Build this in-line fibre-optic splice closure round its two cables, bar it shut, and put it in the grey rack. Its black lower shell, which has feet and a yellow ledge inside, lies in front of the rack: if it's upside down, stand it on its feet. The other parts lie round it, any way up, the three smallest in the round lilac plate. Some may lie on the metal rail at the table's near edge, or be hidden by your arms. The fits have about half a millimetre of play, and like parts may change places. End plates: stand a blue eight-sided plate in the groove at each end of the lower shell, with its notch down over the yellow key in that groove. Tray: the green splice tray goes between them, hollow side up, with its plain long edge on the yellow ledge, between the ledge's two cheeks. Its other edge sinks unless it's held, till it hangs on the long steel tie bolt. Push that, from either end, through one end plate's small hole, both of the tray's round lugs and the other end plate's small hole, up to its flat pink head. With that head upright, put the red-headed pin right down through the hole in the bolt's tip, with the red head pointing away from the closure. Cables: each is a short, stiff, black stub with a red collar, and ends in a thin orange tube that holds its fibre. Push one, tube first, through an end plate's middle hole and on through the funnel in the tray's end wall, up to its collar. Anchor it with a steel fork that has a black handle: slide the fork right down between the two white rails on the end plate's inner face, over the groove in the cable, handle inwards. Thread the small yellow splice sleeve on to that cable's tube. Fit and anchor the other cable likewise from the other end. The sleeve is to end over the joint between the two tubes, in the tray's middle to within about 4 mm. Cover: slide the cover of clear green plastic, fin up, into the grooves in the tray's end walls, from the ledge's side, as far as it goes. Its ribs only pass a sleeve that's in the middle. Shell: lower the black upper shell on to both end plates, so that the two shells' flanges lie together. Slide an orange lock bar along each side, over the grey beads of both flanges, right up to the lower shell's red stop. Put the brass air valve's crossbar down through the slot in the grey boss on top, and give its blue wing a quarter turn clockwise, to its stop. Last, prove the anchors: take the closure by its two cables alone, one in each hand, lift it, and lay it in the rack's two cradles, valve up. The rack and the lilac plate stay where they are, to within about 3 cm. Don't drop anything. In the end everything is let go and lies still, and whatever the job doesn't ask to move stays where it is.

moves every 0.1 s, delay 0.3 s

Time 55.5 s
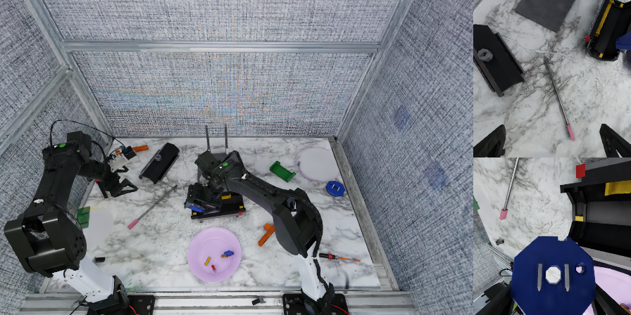C550 R464696353445583489583555495075 L408678371546583532558500418094

R537470506466536501490
R537472507466536501490
R539476507466536502490
R540478509467537502490
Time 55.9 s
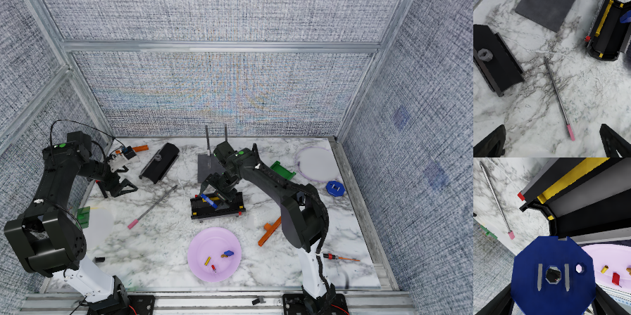C550 R475694358444581484576544453075 L408678371546583532558500418094

R542485510469535502490
R543492509471533502490
R540502505478526503490
R536509503485519503490
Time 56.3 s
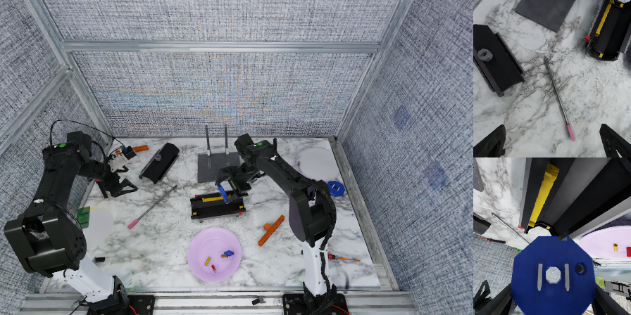C550 R488691366437576484547521414075 L408678371546583532558500418094

R521510498493511503490
R508507497498505504490
R500502495501501504490
R497498495502500504490
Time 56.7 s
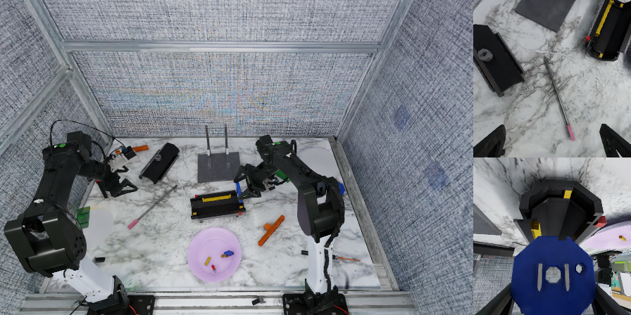C550 R502697372434574486520500402075 L408678371546583532558500418094

R498493494501500504490
R498490493500500504490
R498487493500500504490
R499487492499500503490
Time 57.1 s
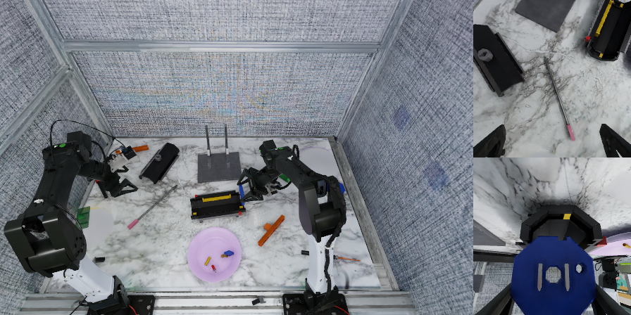C550 R504702372433574488517500402075 L408678371546583532558500418094

R499487491499500503490
R499487490499499503490
R499488490499499503490
R499488490499499503490
